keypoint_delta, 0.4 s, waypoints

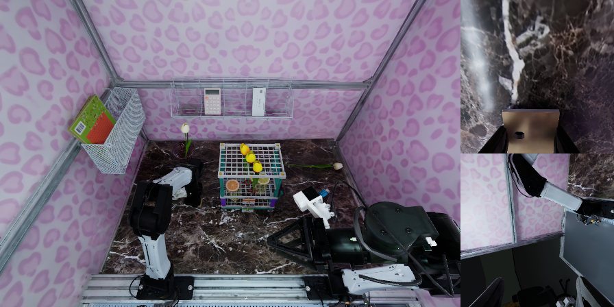R 90 415 106, -92 38 8, 38 92 -4, 67. L -172 869 418, -1 100 -3, 4 3 100, 41. Camera 886, -1 77 63, 100 1 0

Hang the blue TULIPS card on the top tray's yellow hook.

R500500500499495501502504500 L500464503502497502503502513
